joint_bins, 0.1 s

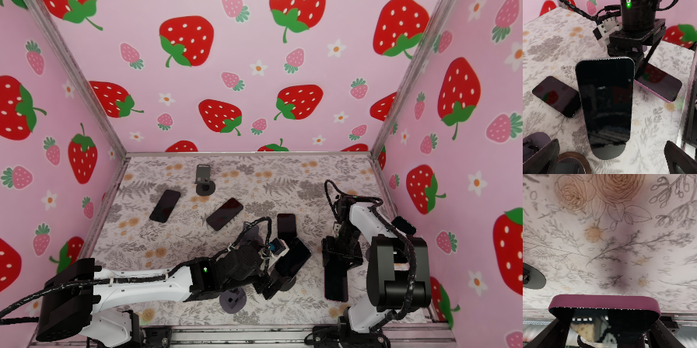R joints -1 92 58 -72 -6 6, 196 -293 79, -28 12 -95, -16 -98 -8, 71. L joints -72 88 52 1 -7 -6, 163 -104 169, 39 -73 -56, -88 -48 2, 95. Camera -120 -61 917, 64 0 -77, -1 -100 -1

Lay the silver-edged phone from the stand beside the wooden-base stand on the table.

130 139 128 134 128 132 80 128 128 127 129 128 128 254
